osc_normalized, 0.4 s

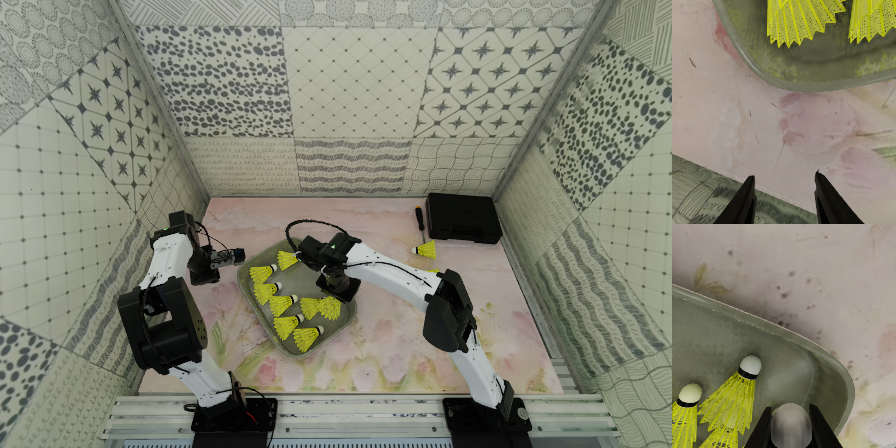R 275 50 107, 13 -5 -99, -49 -87 -2, 26. L 338 419 107, 21 -2 -98, -93 -31 -19, 41. Camera -106 62 878, 63 0 -77, 0 -100 0

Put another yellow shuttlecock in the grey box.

[-0.013, 0.028, -0.189, -0.031, 0.009, -0.063, 0.53, 0.000, 0.000, 0.000, 0.000, 0.000, 0.000, 0.10]
